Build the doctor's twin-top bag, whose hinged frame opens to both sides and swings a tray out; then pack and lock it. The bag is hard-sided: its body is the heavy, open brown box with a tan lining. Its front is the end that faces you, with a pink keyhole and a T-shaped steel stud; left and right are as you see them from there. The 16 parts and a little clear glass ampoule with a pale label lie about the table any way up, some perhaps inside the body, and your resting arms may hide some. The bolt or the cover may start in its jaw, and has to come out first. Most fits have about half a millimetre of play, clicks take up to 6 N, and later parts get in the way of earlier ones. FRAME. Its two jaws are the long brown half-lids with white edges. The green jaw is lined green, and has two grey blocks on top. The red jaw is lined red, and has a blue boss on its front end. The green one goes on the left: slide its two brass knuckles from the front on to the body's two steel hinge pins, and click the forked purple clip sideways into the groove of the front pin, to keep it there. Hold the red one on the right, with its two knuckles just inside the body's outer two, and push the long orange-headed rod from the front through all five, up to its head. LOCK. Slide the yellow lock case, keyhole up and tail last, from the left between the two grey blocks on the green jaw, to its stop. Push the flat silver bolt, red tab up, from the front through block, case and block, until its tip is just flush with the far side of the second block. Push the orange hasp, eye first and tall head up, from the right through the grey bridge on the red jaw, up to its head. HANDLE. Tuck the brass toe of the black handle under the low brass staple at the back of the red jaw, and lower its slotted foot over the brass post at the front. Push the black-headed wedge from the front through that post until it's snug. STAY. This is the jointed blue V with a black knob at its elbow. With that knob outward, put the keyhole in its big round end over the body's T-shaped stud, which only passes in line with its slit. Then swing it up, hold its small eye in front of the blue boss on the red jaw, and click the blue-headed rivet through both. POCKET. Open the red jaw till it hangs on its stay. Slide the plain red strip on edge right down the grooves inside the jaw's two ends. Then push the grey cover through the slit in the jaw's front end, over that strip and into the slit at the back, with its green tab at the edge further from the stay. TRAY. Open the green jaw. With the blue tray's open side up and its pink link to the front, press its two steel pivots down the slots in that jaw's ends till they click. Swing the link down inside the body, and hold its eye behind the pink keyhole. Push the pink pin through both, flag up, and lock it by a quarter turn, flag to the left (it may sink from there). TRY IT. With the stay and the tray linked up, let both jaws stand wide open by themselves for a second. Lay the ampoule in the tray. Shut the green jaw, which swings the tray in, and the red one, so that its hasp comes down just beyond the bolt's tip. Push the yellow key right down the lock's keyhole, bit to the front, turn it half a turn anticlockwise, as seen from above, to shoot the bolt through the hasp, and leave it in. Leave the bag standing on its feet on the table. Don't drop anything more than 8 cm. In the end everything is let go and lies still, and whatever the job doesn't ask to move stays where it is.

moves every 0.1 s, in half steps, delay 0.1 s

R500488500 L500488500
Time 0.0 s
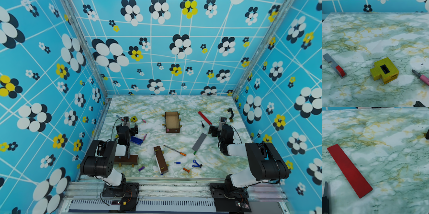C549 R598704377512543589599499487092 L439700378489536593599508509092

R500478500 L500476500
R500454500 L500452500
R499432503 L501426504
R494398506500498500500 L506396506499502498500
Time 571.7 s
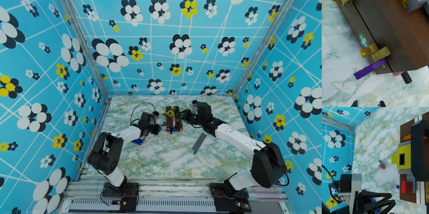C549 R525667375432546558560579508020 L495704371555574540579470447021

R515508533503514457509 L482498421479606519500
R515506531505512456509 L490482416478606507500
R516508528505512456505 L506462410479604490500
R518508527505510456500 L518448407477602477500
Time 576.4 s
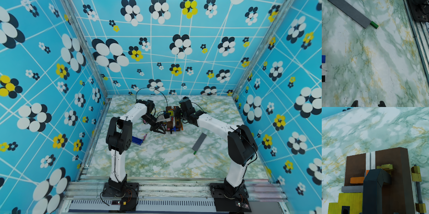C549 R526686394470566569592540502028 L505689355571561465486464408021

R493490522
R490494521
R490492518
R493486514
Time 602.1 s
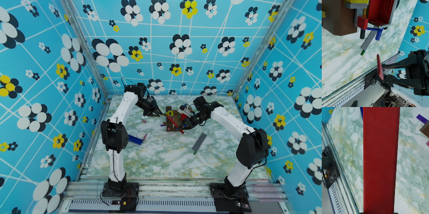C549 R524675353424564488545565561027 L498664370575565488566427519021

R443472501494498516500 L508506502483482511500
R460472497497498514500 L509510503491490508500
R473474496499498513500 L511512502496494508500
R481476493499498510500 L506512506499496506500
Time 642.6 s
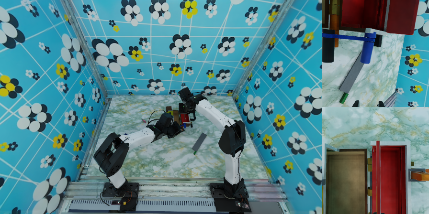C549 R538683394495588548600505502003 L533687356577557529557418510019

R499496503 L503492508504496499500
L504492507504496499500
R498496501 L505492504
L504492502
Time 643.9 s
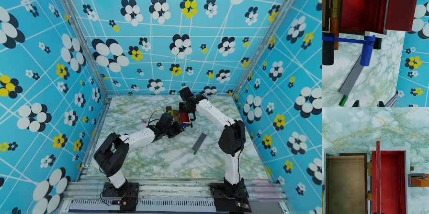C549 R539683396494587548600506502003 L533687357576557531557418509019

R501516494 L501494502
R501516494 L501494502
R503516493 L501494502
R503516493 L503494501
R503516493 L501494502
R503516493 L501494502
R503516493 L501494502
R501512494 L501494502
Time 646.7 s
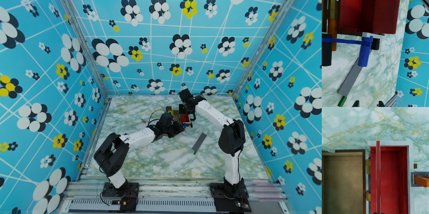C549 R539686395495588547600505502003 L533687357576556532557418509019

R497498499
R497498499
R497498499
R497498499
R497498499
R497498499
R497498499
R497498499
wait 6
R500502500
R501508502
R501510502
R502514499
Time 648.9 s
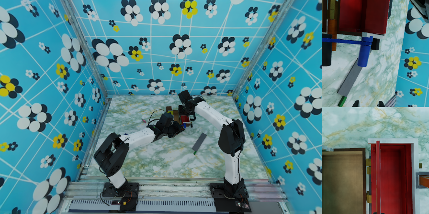C549 R538689395495588547600505502003 L533687357576556532556418509019

hold
hold
hold
hold
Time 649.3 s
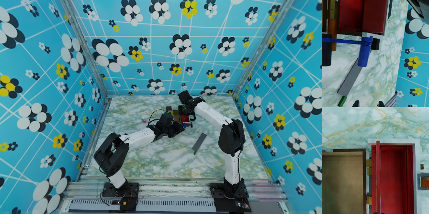C549 R538690395494588547600505502003 L533686357576556532556418509019

hold
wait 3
R503500501
R505502504
R505502504
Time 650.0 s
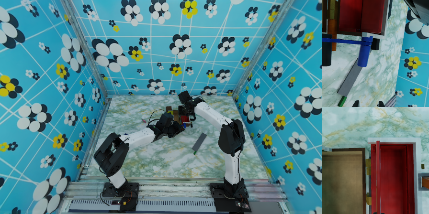C549 R538691395495588547600505502003 L533686357576556532556418509019

R505500504
R504500502
R504500502
R504500502
R504500502
R504500502
R504500502
R504500502
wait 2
R500502500
R500506500
R500508500
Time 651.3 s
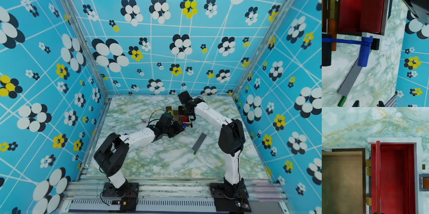C549 R538691395494588547600505502003 L533686357576556532556418509019

R500508500
R498508501
R498508501
R497510499
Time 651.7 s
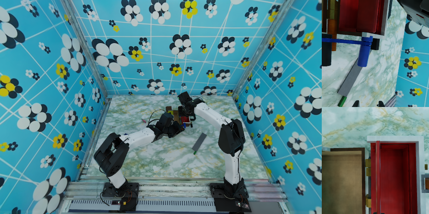C549 R538692395494588547600505502003 L533686357576556532556418509019

R494514499
R494514499
R497516499
R499520498
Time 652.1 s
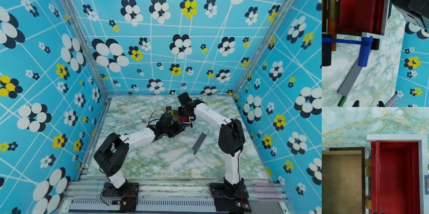C549 R538694395494588547600506502003 L533686357576556532556418509019

R499520498
R499520498
R497518499
R499514498
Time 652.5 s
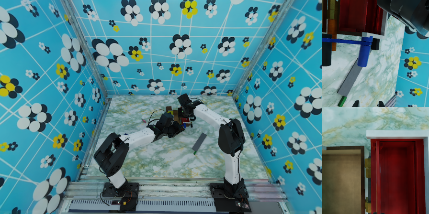C549 R538696395494588548600506502003 L533686357576556532556418509019

R499512498
R499510498
R499508498
R499508498
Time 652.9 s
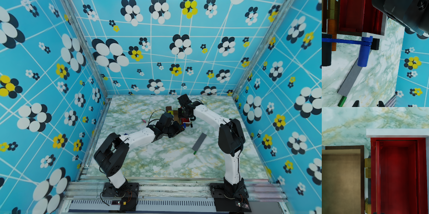C549 R538697395494588548600506502003 L533686357576556532556418509019

R499508498
R499508498
R499508498
R499508498
R499508498
R499508498
R499508498
R499508498
R499506498
R499506498
R499504498
R499504498
R499504498
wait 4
R503512493494500499498
R505518489493500497498
R507522488491500497498
R507524488491500497498
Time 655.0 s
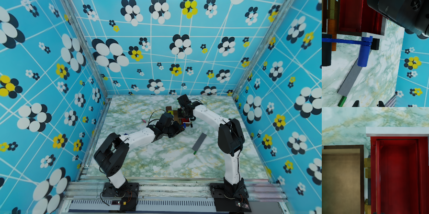C549 R538698395495588547600505502003 L533686357576556532556418509019

R507524488491500497498
R507522488493500497498
R507520488493500497498
R506510494496500498498
R503502501500500500498
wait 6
R502500499500500500524
R501500502500500500524
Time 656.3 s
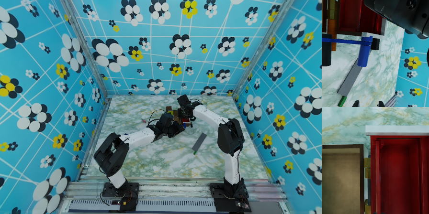C549 R538698395495588547600505502008 L533686357576556532556418509019

R501498502500500500517
R499492503
R499488503
R501488504
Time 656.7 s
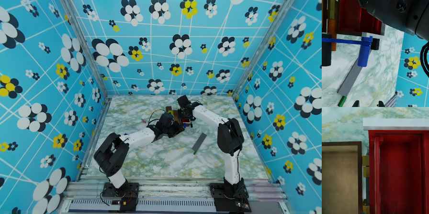C549 R538700395495589546600505502025 L533686357576556532556418509019

R501488504
R499488503
R501488504
R499488503
R498486504
R501486504
R501486504
R501486504
R501486504
R501486504
R498488504
R498488504
R498488504
R499488503
R498488504
R499488503
R499488503
R499488503
R499488503
R499488503
R498488504
R498488504
R499490503
R500492500
R500494500
R500494500
R500482500 L506502494503502501500
R502470499 L511504491505504504500
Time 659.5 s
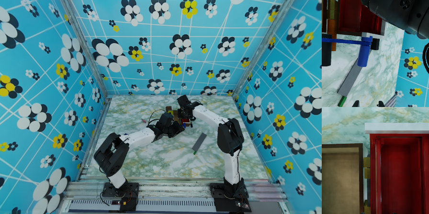C549 R538699395495588547600505502025 L533686357576556532556418509019

R501450497 L516512487512504507500
R500434493 L519518485514506510500
R506404498501488504500 L522532483522506515500
R515380505502476506500 L524546482526508521500
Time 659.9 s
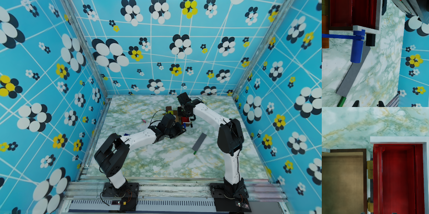C549 R537692396494588548600505502025 L536686355576556533558419503019

R520388513508450512500 L525558479531508525500
R529408522514428515500 L522570476531508530500
R530440514523412513500 L517572475532506531500
R520450513534402516500 L515568478532506531500
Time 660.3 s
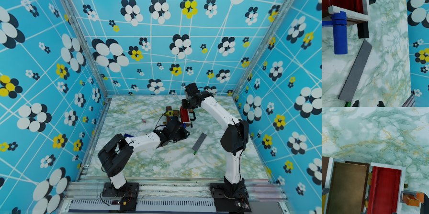C549 R543677401481585550597510520025 L542690351573557537565425487019

R508454504550400515500 L512564478534506530500
R501450502563400516500 L510562479534506530500
R503450493575404513500 L508562476534506530500
R506444491585406513500 L507560474534506530500
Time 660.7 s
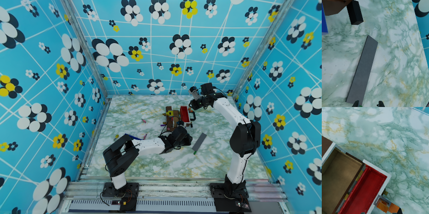C549 R551677402457576549581509558025 L546696346569558543572437472019

R512448482592412509500 L504558473534506530500
R516450473598416507500 L501558473534506530500
R516460459602422502500 L500554474537506531511
R516466449606426502500 L497554473537506531511
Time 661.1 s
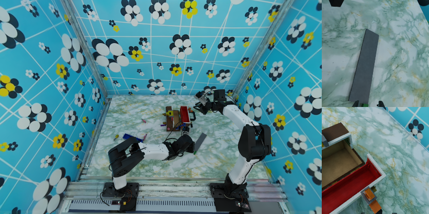C549 R558678400436557552555487582025 L549700341565558549576451458021

R519474437609430498500 L495552470537504531506
R522482431612434496500 L493550471537504531500
R514484431604442494500 L492548469537504531500
R508486432595448495500 L487546470535504532500
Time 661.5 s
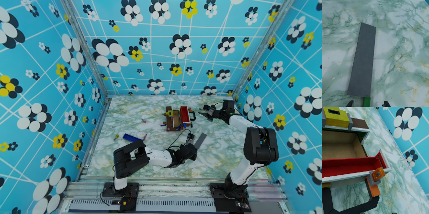C549 R565682392423536552532451581025 L551704335561556556578469446029

R500484442579458496500 L486544471535504532500
R499488448565464498500 L483544470534502530500
R499494458550472500500 L480544477530502528500
R496500462539476501500 L479544483525500524500
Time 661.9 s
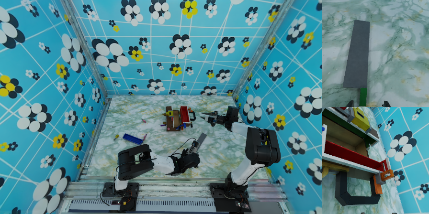C549 R568684385416522549517425564025 L552707329558552562578487439029

R495504467527482501500 L478546495518498520500
R495510470518484502500 L479550502512496514500
R496512476509488503500 L479546502505496511500
R496512479505488504500 L481540500504496509500
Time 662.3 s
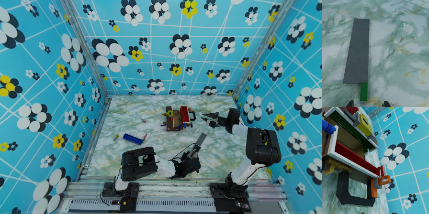C549 R568683383414517547513416553025 L552710328556550566578496437029

R494510480501490504500 L483530499503498508500
R494510480499490506500 L482528498501498509500
R495510482497492507500 L482532498501498509500
R495510482497492507500 L481534496500498512500
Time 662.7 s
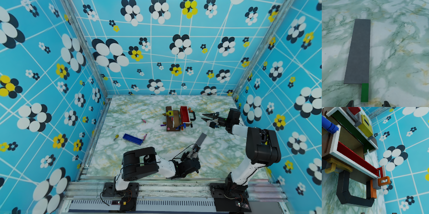C549 R568683383413516547511415551025 L552710328556549567578496438029

R495512482496492505500 L481534496500498512500
R495512482494492506500 L481534496500498512500
R495512482494492506500 L481534496500498512500
R495512482493492507500 L481534496500498512500
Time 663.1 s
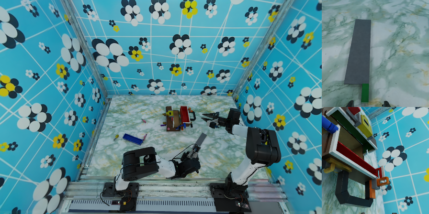C549 R568683383413516547511414550025 L552710328556549567578496438029

R495512482493492507500 L481534496500498512500
R495512482493492507500 L481534496500498512500
R495512482493494507500 L482532495499500510500
R495512482493494507500 L486522497500500507500
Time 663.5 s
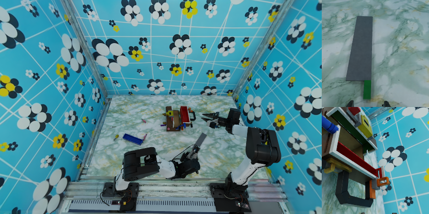C549 R568683383413516546511414550025 L551712328554550568579499438029

R495512484494494506500 L494510499
R496508486496494505500
R497508488496496505500
R497506488496496505500
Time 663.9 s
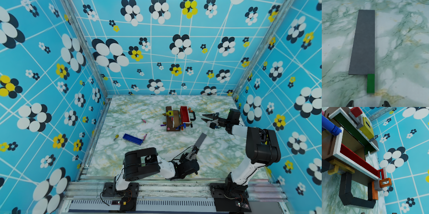C549 R568684382412515546511415551025 L550714328553551568579500438029

R497506488496496505500
R497506488495496503500
R497506488493496504500
R497506488493496504500
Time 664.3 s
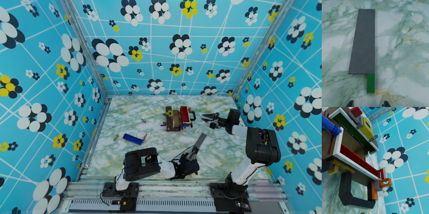C549 R568684382412515546511414551025 L550714328553551568579501438029

R495506489496496505500
R496506491496496505500
R496506491496496505500
R497506488495496503500
